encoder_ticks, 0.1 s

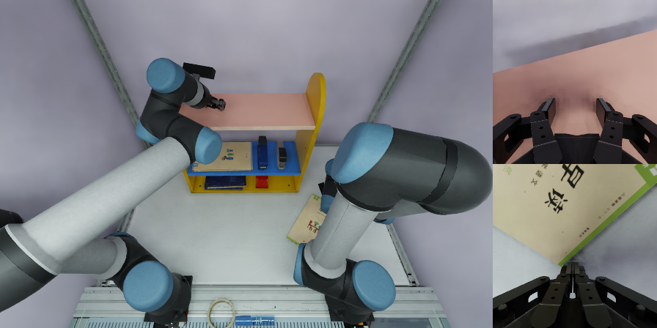R joints -201 -79 146 -165 -113 -117, 350 -397 27, -2 -40 -91, 100 8 -6, 1. L joints -216 -106 112 -138 -79 -12, 519 153 438, 64 -23 -73, -34 -94 0, 50. Camera -133 32 898, 64 1 -77, 0 -100 -1
-237,1149,3714,173,764,714,1,-410,847,3320,480,1147,1912,50

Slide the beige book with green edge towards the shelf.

-232,1129,3732,190,753,758,0,-409,852,3322,485,1145,1911,50
